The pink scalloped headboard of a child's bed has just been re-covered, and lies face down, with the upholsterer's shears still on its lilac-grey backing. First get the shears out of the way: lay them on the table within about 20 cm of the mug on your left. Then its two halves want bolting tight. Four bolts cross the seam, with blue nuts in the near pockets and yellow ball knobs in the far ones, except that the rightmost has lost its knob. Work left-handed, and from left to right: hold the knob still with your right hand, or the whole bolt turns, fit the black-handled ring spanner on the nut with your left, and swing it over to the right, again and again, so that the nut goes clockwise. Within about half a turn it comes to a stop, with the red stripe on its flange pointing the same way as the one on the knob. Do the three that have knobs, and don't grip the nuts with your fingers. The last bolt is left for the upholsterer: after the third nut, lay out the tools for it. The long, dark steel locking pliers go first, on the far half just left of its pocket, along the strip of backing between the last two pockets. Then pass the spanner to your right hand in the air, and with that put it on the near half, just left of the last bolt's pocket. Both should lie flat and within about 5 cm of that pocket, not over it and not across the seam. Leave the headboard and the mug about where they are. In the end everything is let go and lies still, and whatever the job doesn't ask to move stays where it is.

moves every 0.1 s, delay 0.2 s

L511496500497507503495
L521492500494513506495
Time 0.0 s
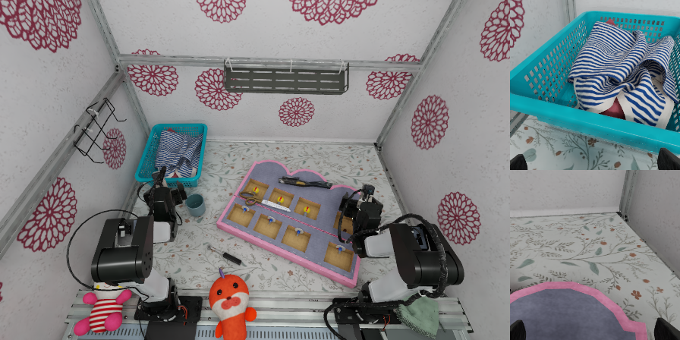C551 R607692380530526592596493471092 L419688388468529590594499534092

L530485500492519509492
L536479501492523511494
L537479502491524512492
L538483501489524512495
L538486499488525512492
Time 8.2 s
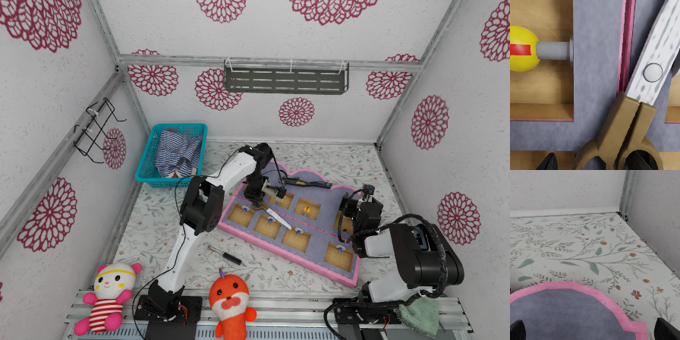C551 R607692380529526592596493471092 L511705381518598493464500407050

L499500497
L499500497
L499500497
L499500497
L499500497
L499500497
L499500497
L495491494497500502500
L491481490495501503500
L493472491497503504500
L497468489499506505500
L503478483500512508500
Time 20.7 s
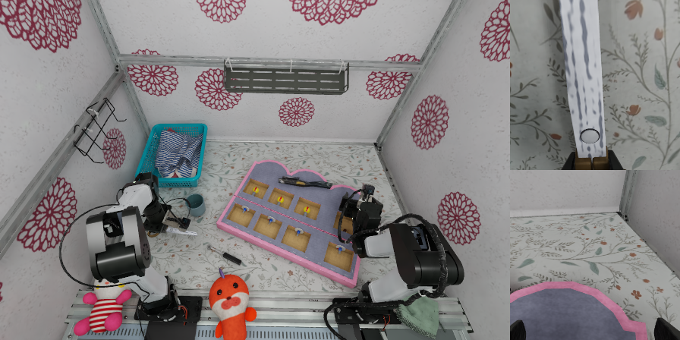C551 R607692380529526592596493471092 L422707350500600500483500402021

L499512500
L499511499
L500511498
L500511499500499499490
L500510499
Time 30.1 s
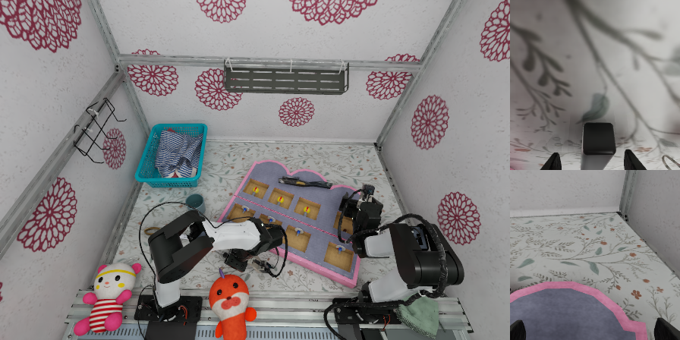C551 R607692380529526592596493471092 L485714326462591514466500406045

hold
hold
hold
hold
L500499501500500501460
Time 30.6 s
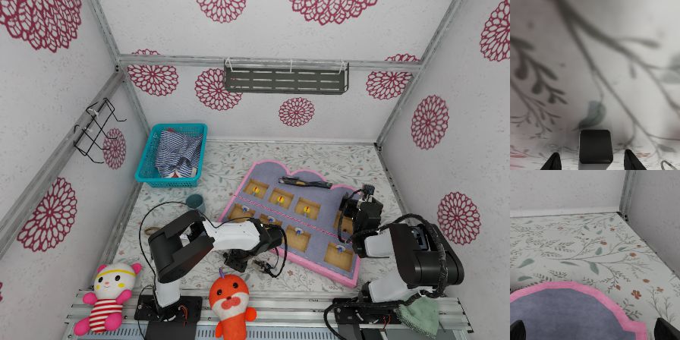C551 R607692380529526592596493471092 L485715326463592513466500406045

L500499500500500501460
L500499501500500501476
L500499501500500500485
L500499501500501500485
L501499501500501500485
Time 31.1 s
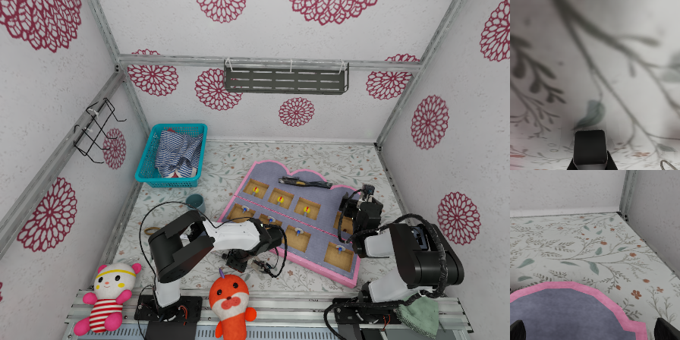C551 R607692380529526592596493471092 L485715326462592513467500406015

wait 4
L496485497499498500490
L492472493498495500490
L491471492498494500490
L495461494500492495490
L498455496501491492490
L499453497501490490490
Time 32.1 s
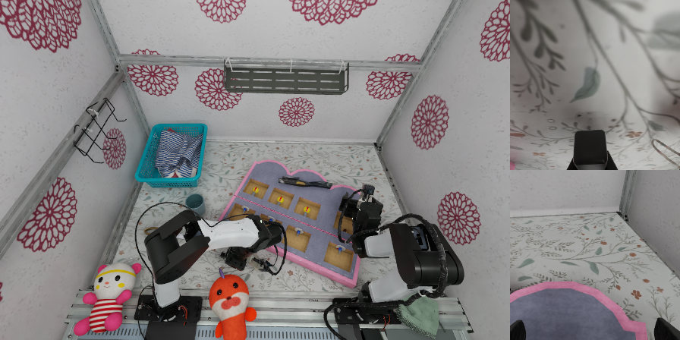C551 R607692380529526592596493471092 L484709326462592510470498405015

L501455505504488486490
L500459511505486484490
L500466515505483481490
L501471515505482479490
L503476515504481478490
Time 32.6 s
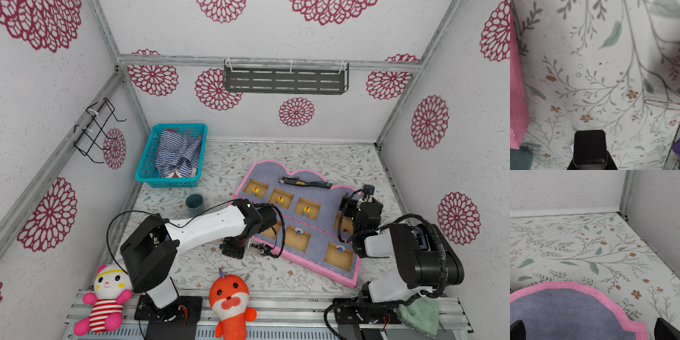C551 R607692380529526592596493471092 L484693330477597510486507401015

L506479516505482477490
R502508497496501501500 L509480520506481476490
R503517494492503501500 L511480521507482475490
R492510495490503504493 L511479522507481474490
R481499497489504507493 L512479523507481473490
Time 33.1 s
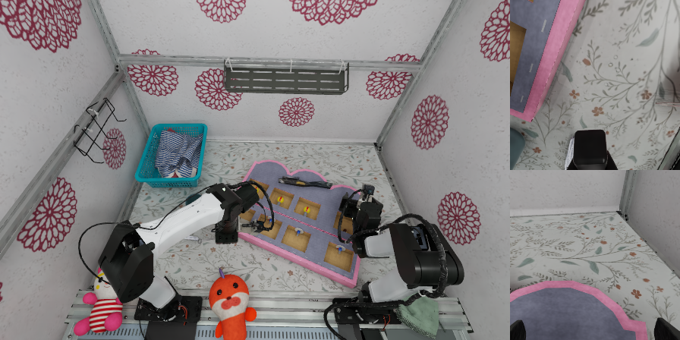C551 R607694379530529591596493471092 L481687337495599509513510401015

R470484502491503509486 L511480522507483475490
R467477505492502509490 L511482520507485477490
R472487501489503508495 L511484517507488480490
R473495498485503507488 L510484516507488481490
R470495497484503507488 L509483517507488481490
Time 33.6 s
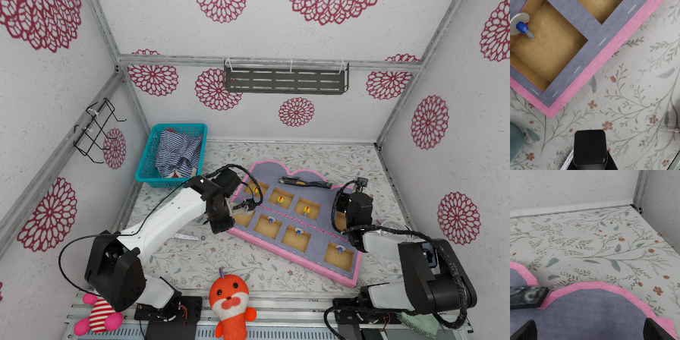C551 R595686382525537590596500473076 L481682344514598514537508407015

R467490498485502508494 L509482518507488481490
R480493495489503506500 L510484515507491484490
R480496494488504506489 L510484515508492484490
R476498493485504506489 L509483516508491484490
R464492497485503508494 L508481518509489482490
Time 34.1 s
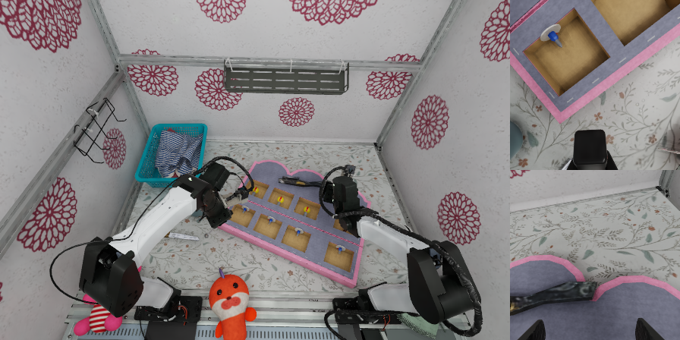C551 R582682383520551584596506474060 L480680348525595519551504414015

R474496497488503506500 L509481516509491485490
R476505494485503506492 L510482516509491484490
R474509493483503506492 L510481517509490483490
R462504496482502508500 L508481518510488482490
R471503495486501506500 L509481516510492485490
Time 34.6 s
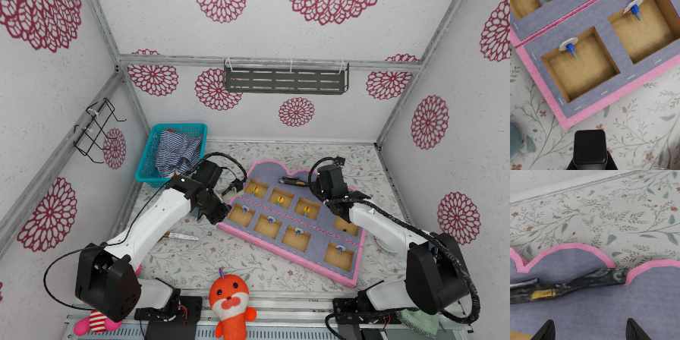C551 R570678385515561578596511473049 L480678352532592524561500421015

R472507493485501507500 L509481515510492485490
R470512492484501507500 L508481515510491484490
R460511495483501509500 L506483515510489483490
R469510494486500506500 L508482513510492486490
R471512493486501507495 L509481513511493486490
